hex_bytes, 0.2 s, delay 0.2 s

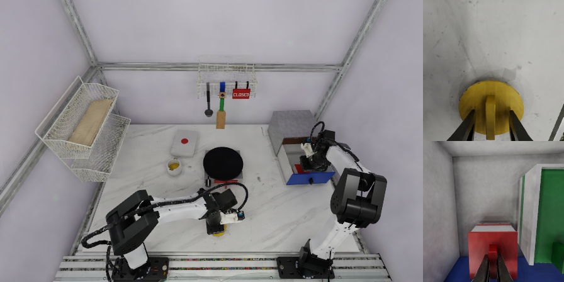R 446 803 522, -3 95 30, 100 2 6, 9. L 34 861 272, 17 99 1, 11 -1 -99, 34. Camera 890, 1 76 65, 100 -1 0

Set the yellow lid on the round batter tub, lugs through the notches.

7CE7FA83B7FF80B7F9F98800800800800800800A1C
